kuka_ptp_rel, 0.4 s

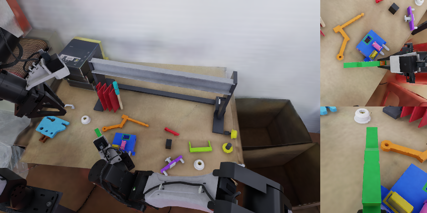R joints 82 134 90 7 35 19, 173 170 43, 65 56 -51, 68 -73 7, 14. L joints -17 65 79 -80 28 24, 193 262 262, 20 -54 -81, -75 -62 23, 26. Camera -49 -39 673, 57 10 -81, 17 -99 0

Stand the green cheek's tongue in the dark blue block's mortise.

R: PTP_REL {A1 -6.78, A2 -10.40, A3 -29.46, A4 41.27, A5 -21.94, A6 -9.85}
R: GRIP(0.0)
L: GRIP(25.0)
